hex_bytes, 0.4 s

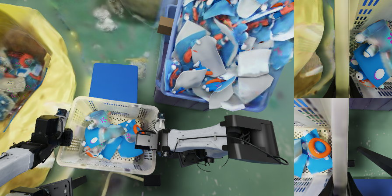R 133 746 104, 4 96 29, 99 0 -11, 21. L -276 748 119, 5 91 41, 99 -1 -10, 20. Camera 1304, 11 92 37, 99 -12 0

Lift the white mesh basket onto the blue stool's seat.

C736DD64E82E806754FFFBBB6E467283B804772FFF
